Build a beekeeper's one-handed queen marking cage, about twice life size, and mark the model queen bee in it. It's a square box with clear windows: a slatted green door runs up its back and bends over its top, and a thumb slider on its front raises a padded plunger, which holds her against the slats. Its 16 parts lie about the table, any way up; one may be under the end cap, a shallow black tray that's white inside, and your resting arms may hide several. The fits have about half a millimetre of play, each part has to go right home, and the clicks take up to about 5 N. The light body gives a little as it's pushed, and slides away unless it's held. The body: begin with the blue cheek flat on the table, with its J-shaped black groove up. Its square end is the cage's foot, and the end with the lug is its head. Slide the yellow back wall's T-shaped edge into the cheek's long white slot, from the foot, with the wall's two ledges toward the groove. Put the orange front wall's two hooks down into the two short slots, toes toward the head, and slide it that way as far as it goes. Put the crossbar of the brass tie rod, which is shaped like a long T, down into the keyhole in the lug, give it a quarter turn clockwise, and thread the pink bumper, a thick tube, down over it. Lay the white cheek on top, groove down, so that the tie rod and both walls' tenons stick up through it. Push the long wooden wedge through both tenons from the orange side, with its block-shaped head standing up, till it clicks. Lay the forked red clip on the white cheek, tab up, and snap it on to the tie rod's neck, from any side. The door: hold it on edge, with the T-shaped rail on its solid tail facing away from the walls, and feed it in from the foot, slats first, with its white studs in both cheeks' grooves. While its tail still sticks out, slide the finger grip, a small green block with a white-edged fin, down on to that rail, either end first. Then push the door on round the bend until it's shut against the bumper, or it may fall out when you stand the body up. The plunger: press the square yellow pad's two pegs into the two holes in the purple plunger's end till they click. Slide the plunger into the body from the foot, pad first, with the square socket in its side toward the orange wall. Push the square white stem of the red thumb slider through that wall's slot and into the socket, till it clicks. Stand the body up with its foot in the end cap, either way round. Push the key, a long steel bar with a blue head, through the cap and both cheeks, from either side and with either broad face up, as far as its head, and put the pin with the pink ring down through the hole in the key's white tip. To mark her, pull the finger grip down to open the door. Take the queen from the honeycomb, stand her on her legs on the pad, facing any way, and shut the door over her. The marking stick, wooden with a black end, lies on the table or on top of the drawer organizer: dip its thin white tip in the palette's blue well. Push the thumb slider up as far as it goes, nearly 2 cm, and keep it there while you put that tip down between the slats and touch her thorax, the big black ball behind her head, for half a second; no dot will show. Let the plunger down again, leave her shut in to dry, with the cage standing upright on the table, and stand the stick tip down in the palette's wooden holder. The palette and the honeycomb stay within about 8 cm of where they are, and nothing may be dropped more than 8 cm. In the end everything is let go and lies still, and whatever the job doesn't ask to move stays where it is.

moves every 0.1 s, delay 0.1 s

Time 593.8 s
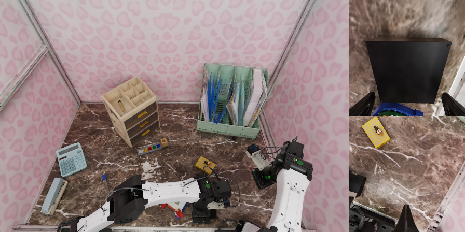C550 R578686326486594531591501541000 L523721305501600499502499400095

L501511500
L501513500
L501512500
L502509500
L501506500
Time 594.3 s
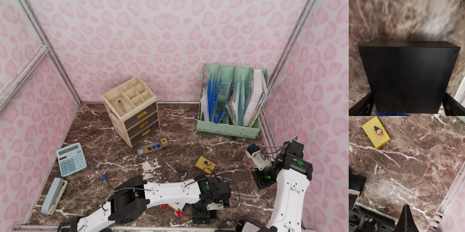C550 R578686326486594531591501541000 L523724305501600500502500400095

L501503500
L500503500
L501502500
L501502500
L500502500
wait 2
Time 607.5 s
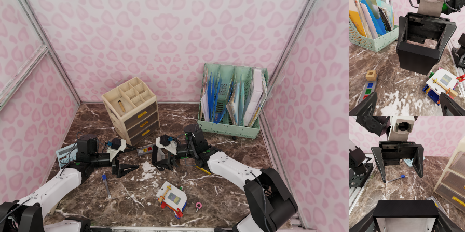C550 R477676343406533503503498600078 L458679344593528523526491404089

R486541495499500471490 L458515486483485519500
R486542494498500471490 L458514484483486519500
R487540494499500471490 L458512484483486519500
R488537495499500471490 L458511483484486518500
R488536495499500472490 L458510482484486518500
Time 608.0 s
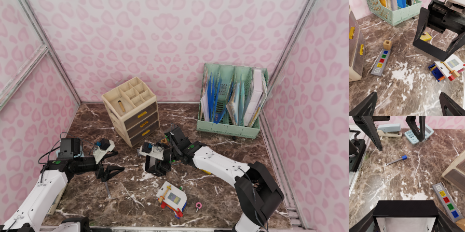C550 R470688341422563503503499600078 L441682341578551536549485414089

R489535494499500472490 L457509482484486518500
R490536493499500471490 L457508483484486518500
R491536492498500471490 L457507483485486518500
R492536492498500471490 L457507483485486518500
R493536491498501470490 L457506483485486518500
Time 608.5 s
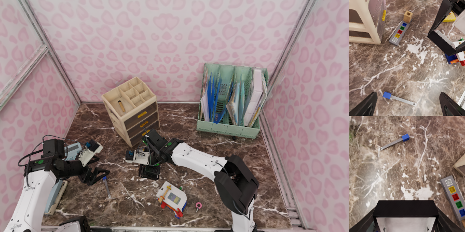C550 R463698339445584503502497600078 L423684336556572540569485429089

R495537490497502470490 L456505484485486518500
R496537489497502469490 L455504484485486518500
R499536488496502469490 L455504484485486517500
R506528490496502475490 L468504488488490512500
R510526489496502477490 L472504489489491511500
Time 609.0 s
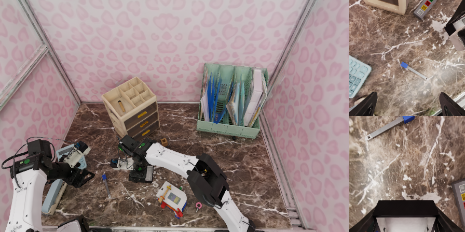C550 R454708338472596504501496600078 L407686332532587538584493446089

R513524489496501477490 L474503490490492510500
R507523490497501478490 L472501492491491510500
R507522488496500481490 L477500494493493508500
R513523486496500483490 L486500496494495505500
R517522488495500486490 L492499498496497503500
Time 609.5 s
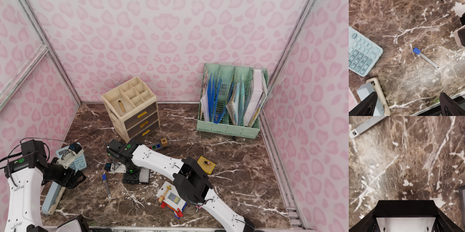C550 R451714337487599504503496600078 L398687329518593533589499455089

R516521491496500488490 L495498499497498502500
R512521493497500490490 L496498500498498501500
R510521493497500491490 L497497500
R509521493497499491490 L497497501
R508522492497499491490 L498498501
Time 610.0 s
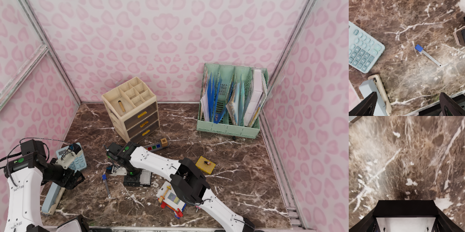C550 R453717337493600503503497600078 L397687329516594531589500455089

R507519492497499492490
R507516492497499493490
R507512492497499494490
R507510493497499494490
R508510493497499494490
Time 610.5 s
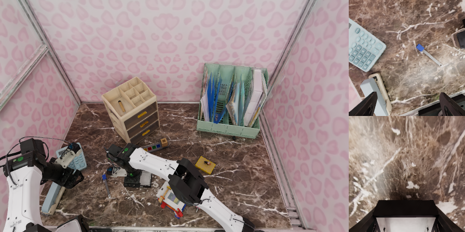C550 R453720336495600503503497600078 L397687329515594530590500457089

R508510493497499494490
R508510493497499494490
R506508494497499495490
R505504496498499497490
R503500498
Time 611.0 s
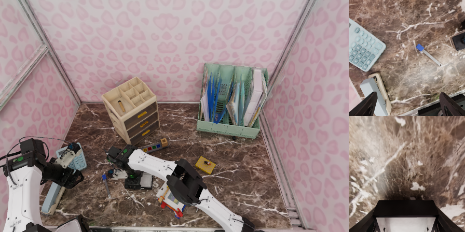C550 R454723335500600500503500600078 L397687329515594530590499457089

R501498500
R501498500
R501498500
R500498501
R500498501
R500498501
R500498501
R500498501
R500498501
R500498501
R500498501
R500498501
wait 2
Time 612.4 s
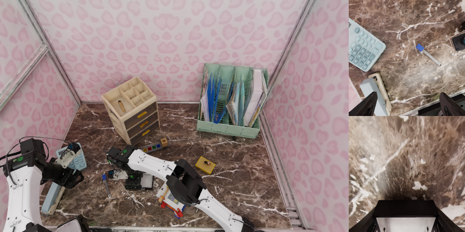C550 R454723334501600500502500600078 L397687329515594530590499457089

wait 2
R500501500
R499504500
R499507500
R499507500
R499508500
R499508501
R499506501
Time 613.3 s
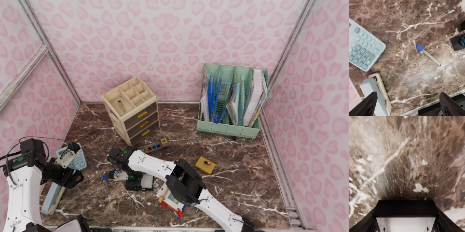C550 R455725334501600500502500600078 L397687329515594530590499457089

R499505501
R499504500
R500503500
R500503500
R500503500
R500503500
R500503500
R500503500
R500503500
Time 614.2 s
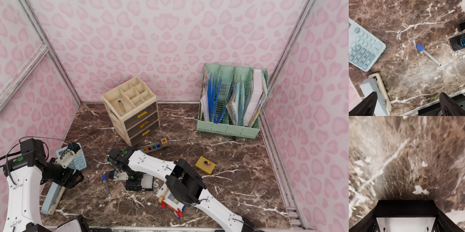C550 R454725334500600500502500600078 L397687329515594530590499457089

R500503500
R500503500
R500503500
R500502500
R501503500
R500502500
R500502499
R500502499
R500502500
R500502500
R500502500
R500502500
R500502500
R500502500
R500502500
R500502500500500500514
R500502499500500500512
R500502499500500499509
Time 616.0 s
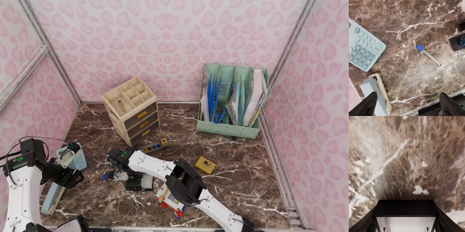C550 R454725335500600501502499600084 L397687329515594530590499457089

R502502499
R503501499
R502501500
hold
hold
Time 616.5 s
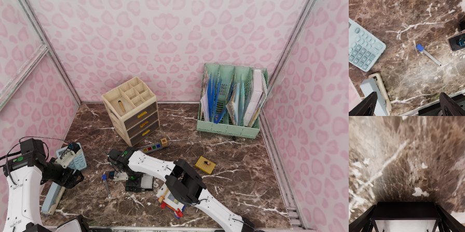C550 R454726335500600500502500600089 L397687329515594530590499457089

hold
hold
hold
hold
hold
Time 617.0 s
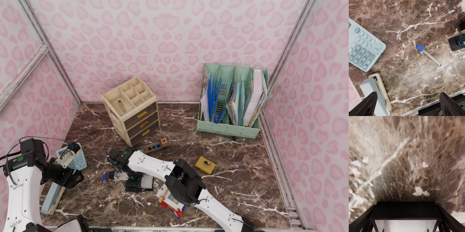C550 R455726335501600500502500600089 L397687329515594530590500457089

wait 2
R500481499
R500462499
R513456495502504506500
R528460489503508510500
R540466482503512513500
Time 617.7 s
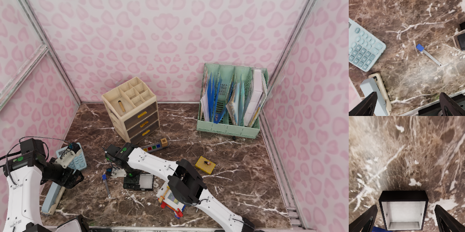C550 R457719334500600501503499600089 L397687329515594530590500457089

R524457488507513523500
R506461497508512525500
R506466497508512525500
R511472494507513523500
R513477493505511519500
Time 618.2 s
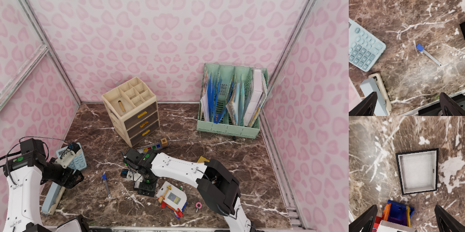C550 R472709326487599507516495599089 L397687329515594530590500457089

R515474493506512521500
R515473493507513524500
R515480492505511520500
R516479491506511521500
R516482491507512523500
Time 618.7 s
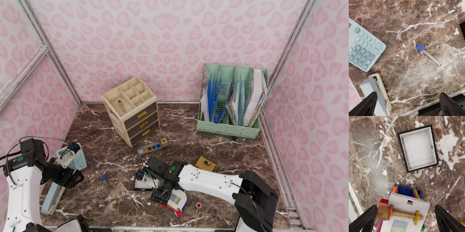C550 R483704320472595515529494595089 L397687329515594530590500457089

R516487491505510519500
R517486491506511520500
R516485492507512522500
R517490492506511519500
R516488493506510519500
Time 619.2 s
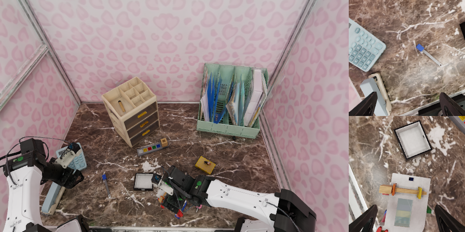C550 R494703314458587524543496590089 L397687329515594530590500457089

R511488495506510518500
R513491494506509516500
R511491495505508515500
R501495501504506512500
R495499505503505509500
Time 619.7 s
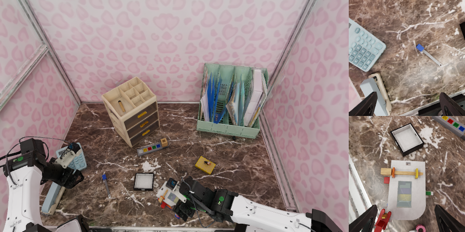C550 R502701310449579533552498586089 L397687329515594530590500457089

R490502507503503507500
R490502507503502507500
R490501507503502507500
R490501507503502507500
R490500507503502507500
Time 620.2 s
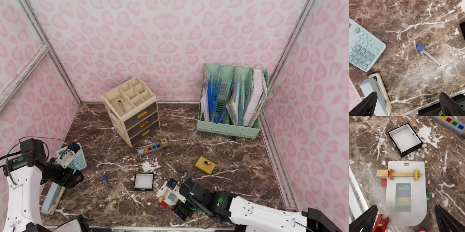C550 R501704311448578534554498584089 L397687329515594530590500457089

R492499506503502506500
R494496505503501506500
R495494504503501506500
R496494503503501506500
R496495502502501505500
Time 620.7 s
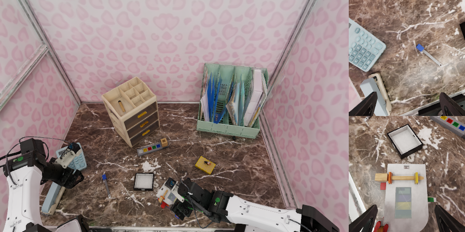C550 R499705312447578535554499584089 L397687329515594530590500457089

R497495502502501505500
R497495502502501505500
R498495502502501504500
R498496502501501503500
R499498501
